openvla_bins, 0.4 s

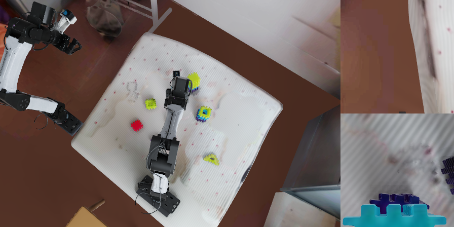R 30 -100 1223, -3 -27 96, 100 -3 2, 49. L -420 -305 1064, 29 -10 95, 80 57 -19, 94. Camera 1234, 0 -31 -95

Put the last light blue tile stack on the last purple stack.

128 125 129 129 129 128 221 128 128 128 128 128 128 255
